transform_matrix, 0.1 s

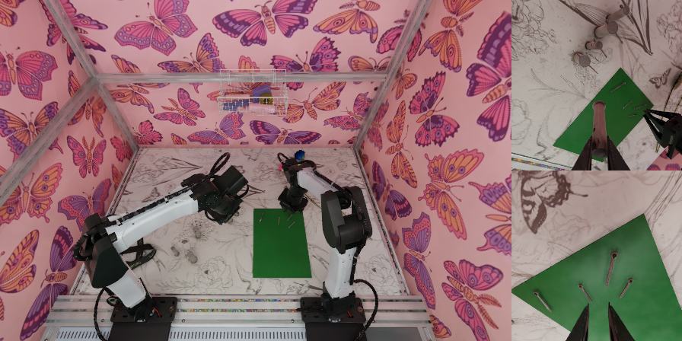R 335 -186 55, -5 12 -99, -54 -84 -8, 18. L 268 23 178, 31 -18 -93, 65 -68 34, 13. Camera -126 -62 882, 63 1 -78, 0 -100 -1
right matrix: 0.838 -0.543 -0.046 0.335 -0.535 -0.836 0.122 -0.186 -0.105 -0.078 -0.991 0.055; gripper: 0.018
left matrix: 0.694 0.650 0.309 0.268 0.714 -0.678 -0.177 0.023 0.094 0.344 -0.934 0.178; gripper: 0.013

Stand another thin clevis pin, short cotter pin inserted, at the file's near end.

right matrix: 0.772 -0.635 -0.007 0.357 -0.635 -0.772 0.001 -0.217 -0.006 0.004 -1.000 0.030
left matrix: 0.574 0.805 0.147 0.246 0.817 -0.576 -0.031 0.045 0.059 0.138 -0.989 0.161; gripper: 0.000
